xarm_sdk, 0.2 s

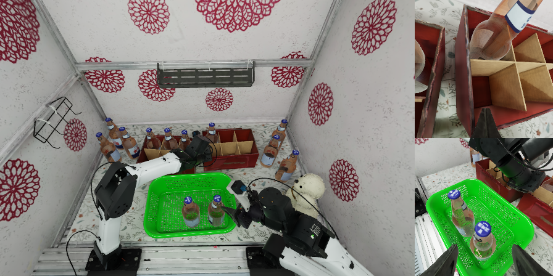R 129 -133 258, 53 71 -47, 80 -60 1, 63. L 421 -56 138, 66 -33 -67, -6 -92 38, 0. Camera -128 -63 865, 67 0 -74, -1 -100 -1
right.set_servo_cartesian([129.1, -133.1, 257.7, 179.0, -61.8, 54.2])
right.set_gripper_position(577)
left.set_servo_cartesian([421.2, -55.7, 138.1, 150.3, -39.1, 15.9])
left.set_gripper_position(0)

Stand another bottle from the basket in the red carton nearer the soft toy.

right.set_servo_cartesian([126.9, -136.1, 252.7, 179.9, -60.4, 53.4])
right.set_gripper_position(578)
left.set_servo_cartesian([414.6, -51.0, 122.8, 154.2, -37.3, 13.0])
